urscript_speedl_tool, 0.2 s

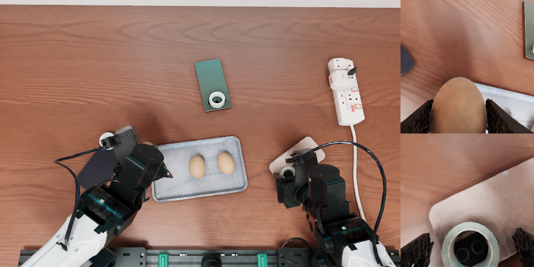R 237 755 148, -14 77 62, 97 0 23, 72. L -120 693 185, 6 74 67, 89 -35 30, 43. Camera 785, 1 95 32, 100 -1 0

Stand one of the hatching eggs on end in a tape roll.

speedl(in_tool([0.000, 0.000, 0.000, 0.00, 0.00, 0.00]), a=5) # right
rq_move(62) # right
speedl(in_tool([0.056, -0.034, -0.011, 0.18, -0.36, -0.60]), a=5) # left
rq_move(152) # left
